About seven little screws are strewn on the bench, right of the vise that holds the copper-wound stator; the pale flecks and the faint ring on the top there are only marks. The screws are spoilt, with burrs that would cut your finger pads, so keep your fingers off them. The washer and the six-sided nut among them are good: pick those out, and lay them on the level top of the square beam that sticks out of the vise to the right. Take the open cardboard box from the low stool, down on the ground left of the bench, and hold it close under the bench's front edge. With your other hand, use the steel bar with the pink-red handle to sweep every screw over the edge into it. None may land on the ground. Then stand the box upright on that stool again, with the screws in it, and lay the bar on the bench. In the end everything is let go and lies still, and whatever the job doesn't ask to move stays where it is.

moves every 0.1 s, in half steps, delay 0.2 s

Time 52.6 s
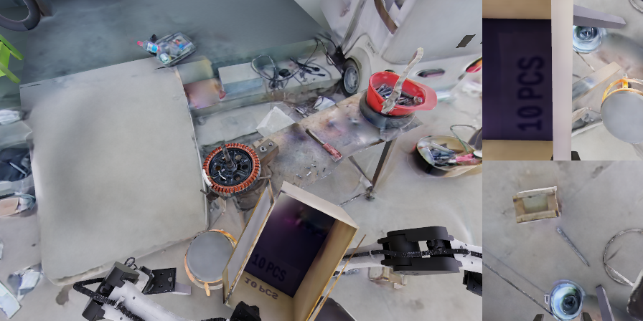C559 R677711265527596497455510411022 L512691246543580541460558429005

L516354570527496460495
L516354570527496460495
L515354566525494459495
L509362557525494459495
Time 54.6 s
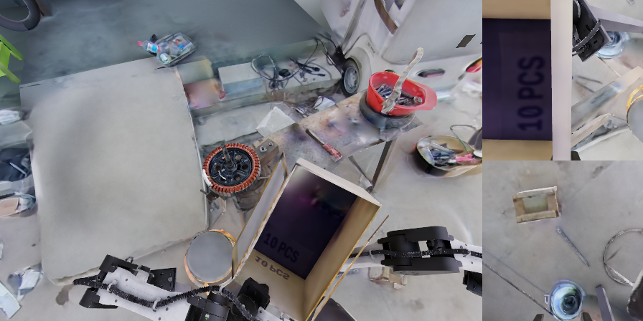C559 R677711265527596497455510411022 L517675258550575542460564435005

L529430578522490479495
L540432582522494479495
L552426590520496478495
L552434571518496478495
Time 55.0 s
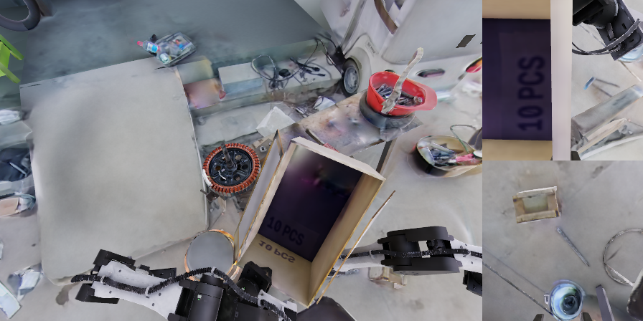C559 R677711265527596497455510411022 L519667269553570548465570438005

L562448567516498479495
L574466565515502483495
L585476573515504485495
L578480558511502484495
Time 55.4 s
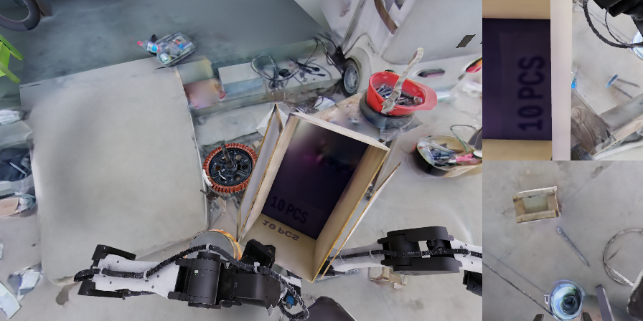C559 R677711265527596497455510411022 L522660280556565552468574441005

L578476558510504480495
L583468559510506476495
L593460570511506471495
L585458559510504469495
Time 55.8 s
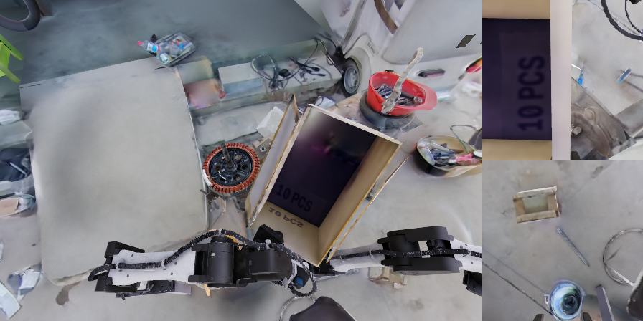C559 R677711265527596497455510411022 L528663290553566553463574444005

L589462560510504468495
L593464559510508468495
L605464567509512464495
L596460553509510464495
